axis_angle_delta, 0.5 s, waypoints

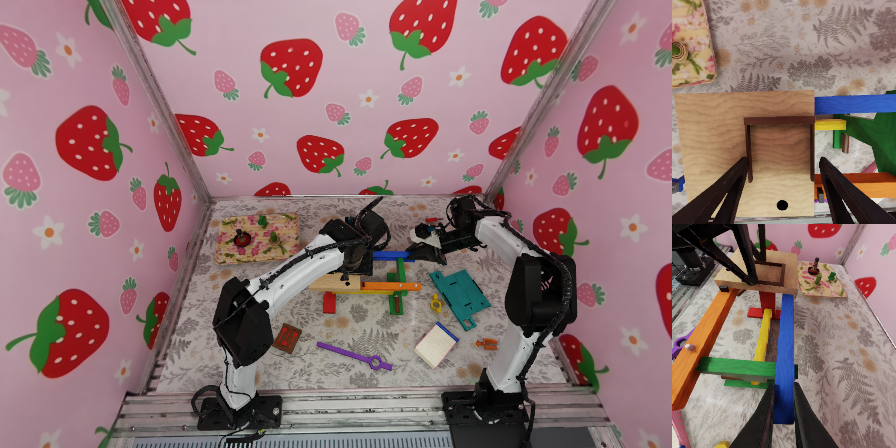R 371 -159 159, 5 83 -56, 100 1 9, 20. L 319 28 182, 36 -3 -93, -7 -100 0, 74. Camera -107 71 893, 63 -1 -78, -2 -100 0

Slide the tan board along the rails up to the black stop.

right position: -0.4 -0.1 -0.6; rotation: -0.48 0.77 -0.42 1.9; gripper: 0.0
left position: -0.3 -1.3 0.2; rotation: -0.25 -0.92 0.31 0.9; gripper: 7.4
